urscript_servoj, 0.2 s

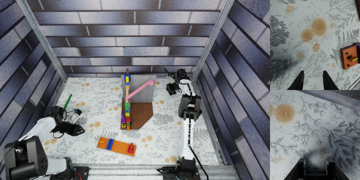R joints -8 150 134 -46 -13 -24, 611 -349 16, 47 17 -87, 34 -94 0, 58. L joints 16 77 42 -51 29 37, 226 284 57, 19 -45 -87, -42 -84 35, 35. Camera -122 -53 875, 64 0 -77, 0 -100 0
servoj([-0.1375, 2.6255, 2.3444, -0.8049, -0.2354, -0.4257]) # right
rq_move(99) # right
servoj([0.2831, 1.3421, 0.7294, -0.8839, 0.5144, 0.6533]) # left
rq_move(161) # left

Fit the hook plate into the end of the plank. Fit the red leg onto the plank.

rq_move(209) # right
servoj([0.3898, 1.4275, 0.7845, -0.8487, 0.6199, 0.8425]) # left
rq_move(159) # left
